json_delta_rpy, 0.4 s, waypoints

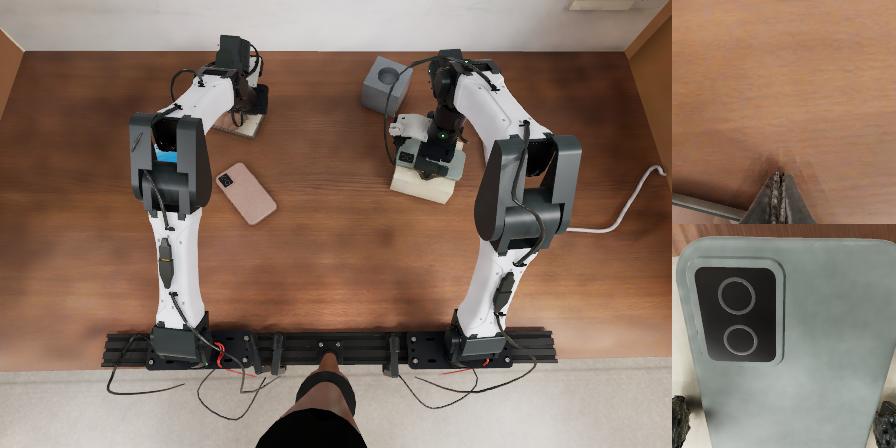R 399 -219 75, -1 0 -100, 96 -29 -1, 91. L 585 191 14, 49 -4 -87, -10 -100 -1, 0. Camera -17 -2 806, 34 -1 -94, 0 -100 1

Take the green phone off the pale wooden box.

{"right": {"position": {"x": 0.1, "y": 0.0, "z": 0.0}}, "left": {"position": {"x": -32.1, "y": 1.4, "z": 10.2}, "rotation": {"roll": 0.6, "pitch": 5.4, "yaw": 0.0}}}
